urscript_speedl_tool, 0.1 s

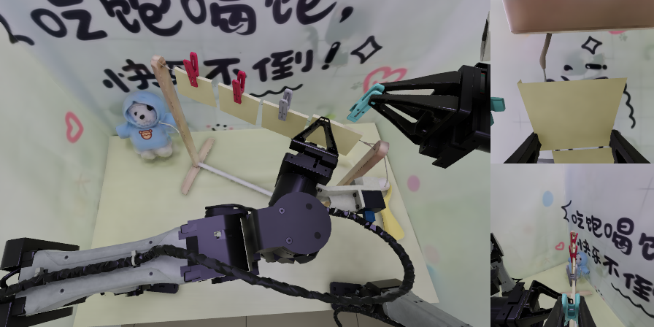R 160 217 184, -90 10 42, 42 2 91, 15. L 113 322 191, 42 5 91, 0 100 -5, 67. Camera 754, 0 91 41, 100 0 0

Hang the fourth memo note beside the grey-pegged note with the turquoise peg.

speedl(in_tool([-0.024, -0.001, 0.014, 0.01, -0.19, -0.01]), a=5) # right
rq_move(255) # right
speedl(in_tool([-0.002, 0.018, 0.001, 0.00, 0.00, 0.00]), a=5) # left
rq_move(99) # left
